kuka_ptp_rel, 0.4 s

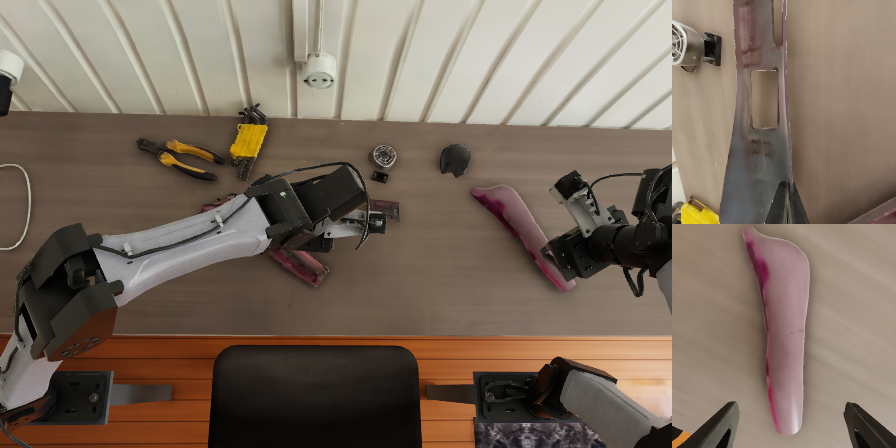R joints -17 69 47 -52 -11 -45, 241 -436 97, 31 11 -95, 49 -87 6, 75. L joints -60 129 106 -45 -11 36, 290 -37 55, 34 -21 -92, -93 4 -36, 1. Camera 18 -13 865, 31 -6 -95, 0 -100 6

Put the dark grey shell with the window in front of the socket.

R: PTP_REL {A1 0.00, A2 0.01, A3 0.04, A4 -0.06, A5 -0.04, A6 -0.02}
R: GRIP(74.3)
L: PTP_REL {A1 -0.02, A2 0.28, A3 -0.85, A4 0.94, A5 0.04, A6 -0.10}
L: GRIP(0.0)
